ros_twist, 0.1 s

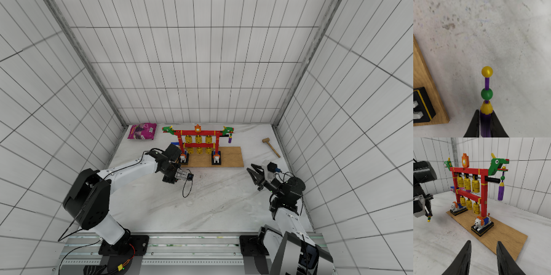R 277 -265 185, 74 67 -4, 67 -74 -1, 30. L 289 98 52, 10 -21 -97, -96 25 -16, 14. Camera -47 -62 794, 64 1 -77, 0 -100 -1

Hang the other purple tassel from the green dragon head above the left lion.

right_twist: {linear: {x: 0.000, y: 0.000, z: 0.000}, angular: {x: 0.00, y: 0.00, z: 0.00}}
right_gripper: {position: 0.030}
left_twist: {linear: {x: 0.016, y: 0.035, z: 0.021}, angular: {x: -0.47, y: -0.12, z: 0.49}}
left_gripper: {position: 0.001}
